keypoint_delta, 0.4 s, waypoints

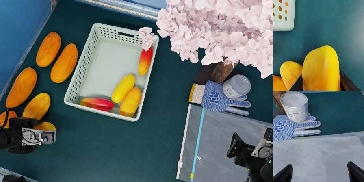R 365 703 102, 24 59 77, 95 1 -31, 92. L -318 709 134, 31 89 33, -4 35 -93, 54. Camera 762, 0 93 36, 100 0 0

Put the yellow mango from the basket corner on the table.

R500500500496500501504500499 L503529492512484530510513456
